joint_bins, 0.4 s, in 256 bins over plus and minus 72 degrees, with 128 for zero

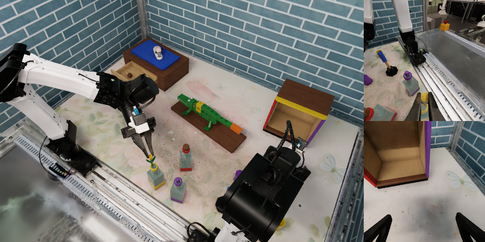R joints -6 90 22 41 2 1, 381 -352 82, 88 -13 -46, -15 -99 -1, 94. L joints -45 77 45 -24 64 53, 93 -4 191, -46 -81 -36, -87 50 -1, 11. Camera -164 -296 817, 51 35 -78, 57 -82 0

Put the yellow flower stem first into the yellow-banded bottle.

128 128 128 128 128 128 255 128 129 129 127 128 129 15
